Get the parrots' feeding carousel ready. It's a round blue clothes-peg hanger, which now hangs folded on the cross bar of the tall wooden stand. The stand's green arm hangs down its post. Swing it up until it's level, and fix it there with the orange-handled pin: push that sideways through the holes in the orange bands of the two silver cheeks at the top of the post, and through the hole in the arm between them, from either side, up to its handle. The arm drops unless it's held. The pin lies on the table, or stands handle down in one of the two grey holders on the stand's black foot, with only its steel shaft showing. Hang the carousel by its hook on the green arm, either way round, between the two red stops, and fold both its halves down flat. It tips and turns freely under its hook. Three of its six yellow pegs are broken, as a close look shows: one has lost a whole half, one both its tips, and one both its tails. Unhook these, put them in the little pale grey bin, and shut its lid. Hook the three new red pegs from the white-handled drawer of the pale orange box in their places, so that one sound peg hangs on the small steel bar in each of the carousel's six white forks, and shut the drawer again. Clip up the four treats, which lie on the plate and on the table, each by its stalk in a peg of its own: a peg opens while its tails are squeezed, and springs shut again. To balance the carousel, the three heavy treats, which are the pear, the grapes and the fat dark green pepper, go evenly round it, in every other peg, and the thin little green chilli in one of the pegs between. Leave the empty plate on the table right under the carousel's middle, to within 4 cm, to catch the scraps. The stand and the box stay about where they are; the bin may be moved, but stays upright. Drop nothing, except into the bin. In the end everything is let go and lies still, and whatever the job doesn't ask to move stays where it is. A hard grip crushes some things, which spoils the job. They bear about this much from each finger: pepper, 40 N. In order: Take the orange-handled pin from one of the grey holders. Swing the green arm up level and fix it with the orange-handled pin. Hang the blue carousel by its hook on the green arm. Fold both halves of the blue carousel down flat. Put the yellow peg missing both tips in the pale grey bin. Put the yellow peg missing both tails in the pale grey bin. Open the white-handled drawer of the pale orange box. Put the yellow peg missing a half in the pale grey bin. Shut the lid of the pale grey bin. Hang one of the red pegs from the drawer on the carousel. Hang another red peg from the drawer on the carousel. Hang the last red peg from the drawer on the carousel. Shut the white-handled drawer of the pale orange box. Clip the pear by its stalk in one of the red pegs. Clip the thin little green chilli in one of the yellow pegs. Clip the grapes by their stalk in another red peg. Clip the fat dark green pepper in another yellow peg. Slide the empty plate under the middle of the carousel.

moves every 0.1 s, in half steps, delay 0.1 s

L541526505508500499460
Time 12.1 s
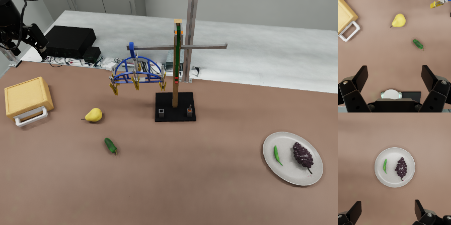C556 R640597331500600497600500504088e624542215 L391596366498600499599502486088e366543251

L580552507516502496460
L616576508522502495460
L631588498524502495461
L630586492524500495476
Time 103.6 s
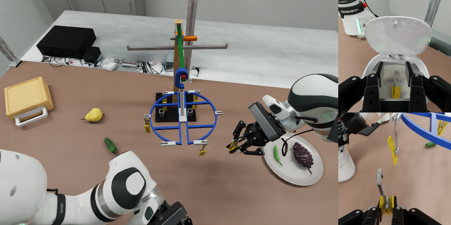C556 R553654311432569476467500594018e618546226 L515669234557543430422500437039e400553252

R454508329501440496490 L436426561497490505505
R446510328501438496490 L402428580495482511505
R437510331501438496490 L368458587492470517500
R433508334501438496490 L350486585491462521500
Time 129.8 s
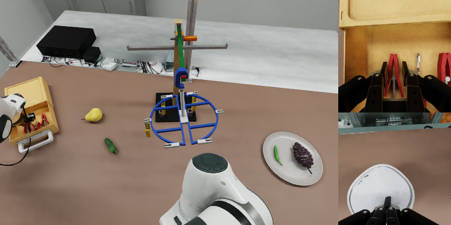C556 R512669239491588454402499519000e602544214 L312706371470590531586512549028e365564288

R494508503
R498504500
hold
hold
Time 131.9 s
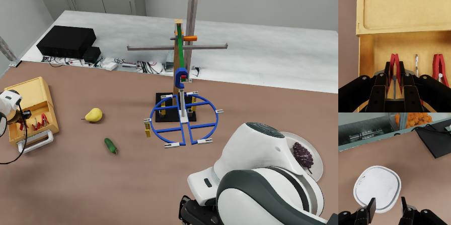C556 R516650251465582454415493553046e610541200 L312697370469589532586512550018e367559282

R537448537486546528500 L521400479495498495490
R537444535488548528500 L528380484493496493490
R535442536488548528500 L563394485489486481490
R535442538488548528500 L595414483484480470490
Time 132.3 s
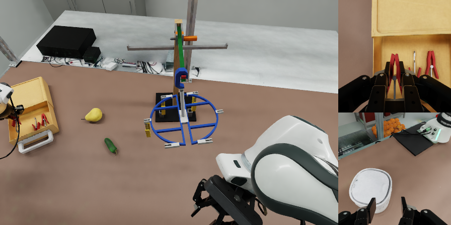C556 R521645259446574460432490573046e613540194 L314683367469590529585513551018e368551270

R535442538488548528500 L617442484480476460490
R535442538486550528500 L620454490480474460490
R533440538486552528500 L619460496482472460490
R533440538485552526500 L623464499482470460490
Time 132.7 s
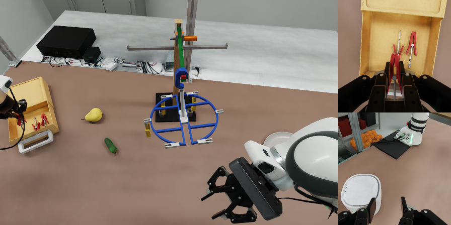C556 R527639267430565471453489588046e616540188 L330676362483597516579504561018e363545258

R534438540485552526500 L629466501482470458490
R534438544487554526500 L633464500480470458490
R534440546487554526500 L635462498480470458490
R535442548487556526500 L639460495480470458490
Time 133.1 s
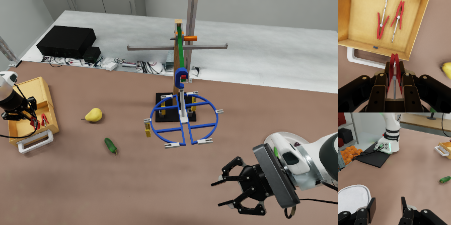C556 R531632274418556485478493597046e617541181 L348673358501600504569496573018e362544255

R537442547487554526500 L642458493482470458490
R537442547489554526500 L646458488482470458490
R529452532493540521500 L651456483482470458490
R518464516498526514500 L653454481482470456490
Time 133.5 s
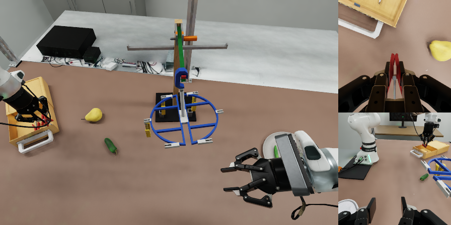C556 R536626282412547503503499600046e619542175 L367670353521598495555493583018e363543254

R509474505499514510500 L658452476482470456490
R504480501501510508500 L660454474482468456490
R503482504501508508500 L661454466484470458490
R503482504501508508500 L660456460484470458490
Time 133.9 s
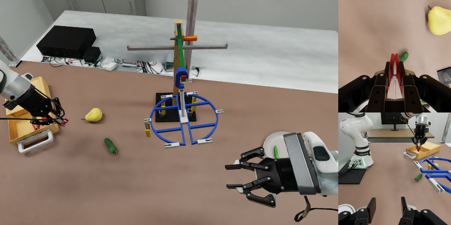C556 R538624283411545508509501600046e619543171 L389666348541591489540493591018e362543252

R502484500503504506500 L659456454484470458490
R502488498 L659454450484470458490
R499492496 L654454447484472460490
R497496496 L652454447487472461490
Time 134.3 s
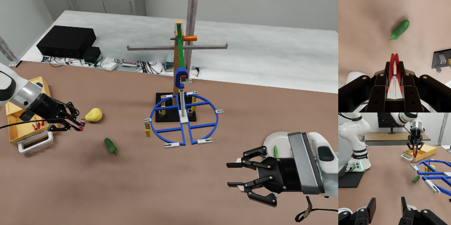C556 R538622283410543511512500599046e619544170 L412662339559580487526497597018e361542249

L648454448487472465490
L646456448489470467490
L644456444490472469490
R501502504 L642458442490472469490
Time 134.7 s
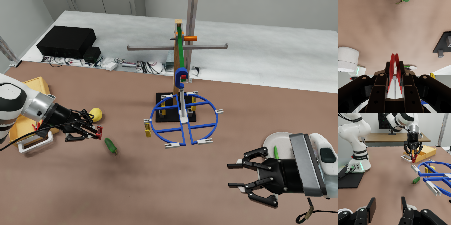C556 R538622283410543511512500599046e620544169 L434658329573567488514503599018e360541245

R501502504 L637458439490474471490
R501502504 L633460439490474473490
R498504502 L631460438493476475490
R498504502 L629460436493478477490
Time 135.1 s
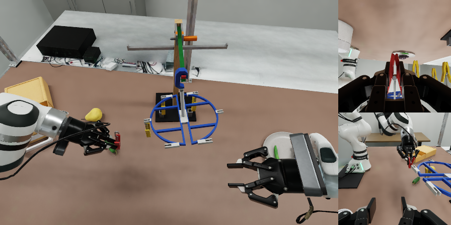C556 R538622283410543511512500599046e620544169 L455654317583555492503510599018e359541241

R498504502 L627462436495480478490
R498504502 L625464437497480480490
R498504502 L615470454500484484490
R498504502 L605476472502488488490
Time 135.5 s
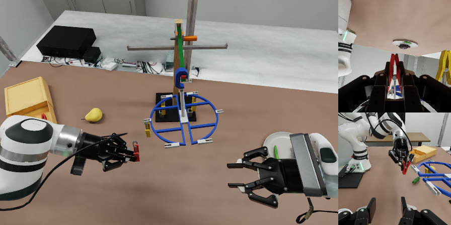C556 R538622283410543511512500599046e620544169 L474650304589546496495517598018e361540239

R498504502 L595484499503490492490
R498504502 L592490524505492495490
L573500534506494499490
L555508537506494501490
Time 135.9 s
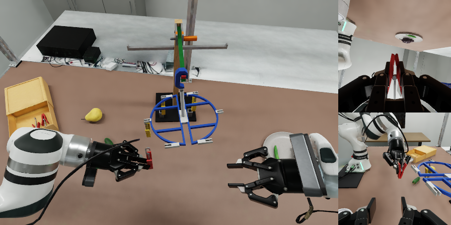C556 R538622283410543511512500599046e620544169 L485646298591541498494519598018e364540239

L539512533506494501490
L530510528506494501490
R498496502 L528506525506494501490
R498496502 L528502525506494499490
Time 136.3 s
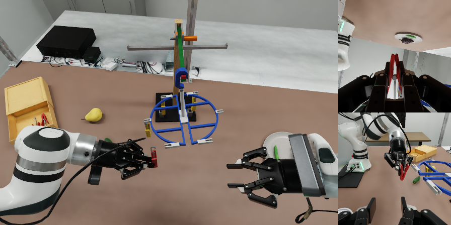C556 R538623283410543511512500599046e620544170 L487647300591542498494518598018e368541240

R498496502 L525502521504496499490
L516506516
L508506511
L499504508
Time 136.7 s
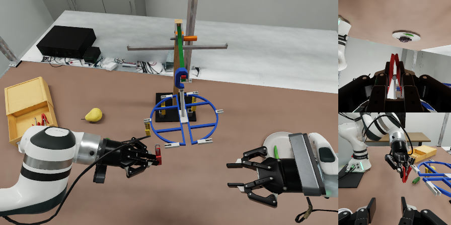C556 R538622283410543511512500599046e620544170 L491647302591542500492517598018e371541241

L497498505
L494494501
L496494499
L495494497
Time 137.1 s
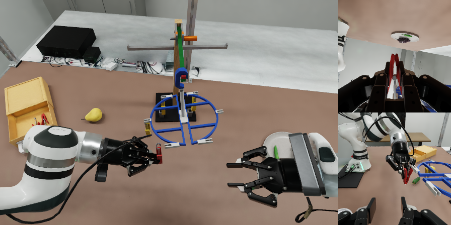C556 R538622283410543511512500599046e620544170 L491648303591542501491516598018e372541242

L497494494
L497494494
L497494494
L497494494
L497494496
L502494498
L506496499500504498490
L512498500500508498490
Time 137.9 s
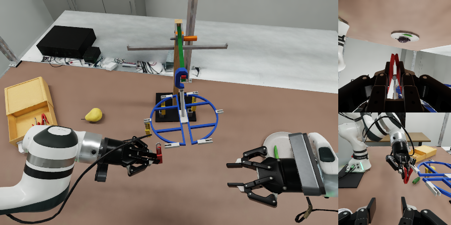C556 R538622283410543511512500599046e620544170 L491648303591542501491516598018e372541242

L516498502499510496490
L519502504500512498490
L519508507500512500490
L517514508500510502490
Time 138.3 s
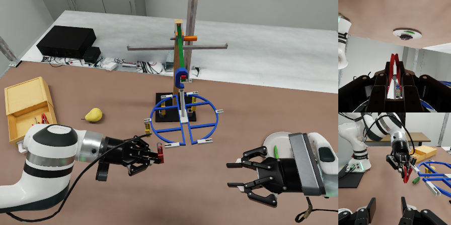C556 R538622283410543511512500599046e620544170 L492645303592539499494516599018e372541242

L515518508498508502490
L513522506499506504490
L511522507499506504490
L511520507499506504490
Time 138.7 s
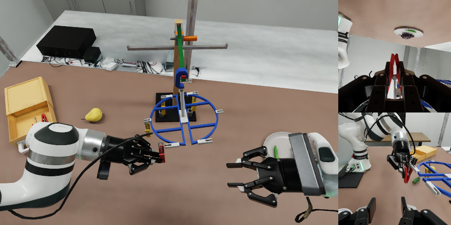C556 R538622283410543511512500599046e620544170 L493645303592538498496516599018e373541242

L511520507499506504490
L509518507
L507514507
L505508505
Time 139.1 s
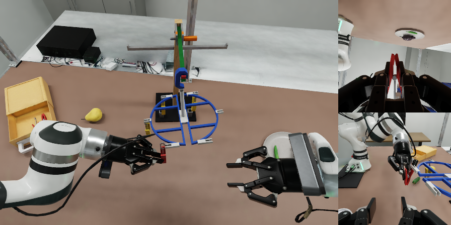C556 R538622283410543511512500599046e620544170 L495647303592540496498515599018e375542243

L502500502
L502496498
L499494496
L499494496
